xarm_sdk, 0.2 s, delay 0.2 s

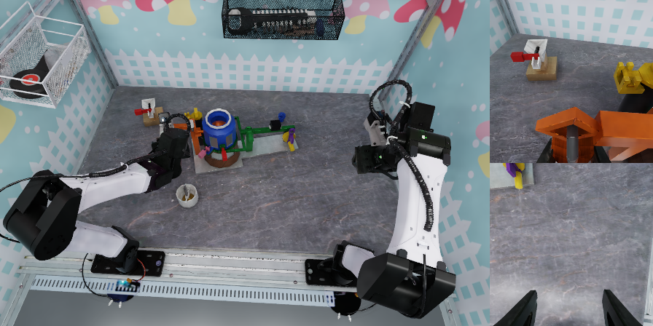R 237 -337 230, 48 8 -87, 14 -99 -1, 55. L 353 219 147, 88 24 -40, 25 -97 -1, 28. Camera -198 -32 845, 56 2 -83, 5 -100 1
right.set_servo_cartesian([237.4, -336.6, 229.8, -179.5, -29.3, 8.0])
right.set_gripper_position(503)
left.set_servo_cartesian([353.0, 218.7, 147.1, -178.4, -66.2, 13.2])
left.set_gripper_position(257)

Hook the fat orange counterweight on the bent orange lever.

right.set_servo_cartesian([237.3, -336.7, 229.8, -179.5, -29.3, 8.0])
right.set_gripper_position(511)
left.set_servo_cartesian([353.7, 218.4, 130.4, -179.8, -66.9, 13.5])
left.set_gripper_position(0)
